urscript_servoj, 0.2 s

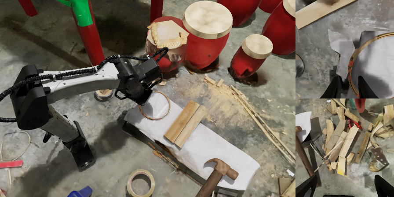R joints -13 76 98 -83 -7 -12, 274 -352 312, 48 2 -87, 2 -100 -1, 94. L joints -2 88 65 -55 -7 -27, 307 318 112, 21 11 -97, 42 -91 -1, 32. Camera 154 5 797, 23 38 -89, 85 -52 -1
servoj([-0.2268, 1.3309, 1.7053, -1.4544, -0.1243, -0.2124]) # right
rq_move(0) # right
servoj([-0.0339, 1.5283, 1.1301, -0.9686, -0.1185, -0.4633]) # left
rq_move(167) # left

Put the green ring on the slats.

servoj([-0.0321, 1.5325, 1.1099, -0.9278, -0.1129, -0.4626]) # left
rq_move(168) # left
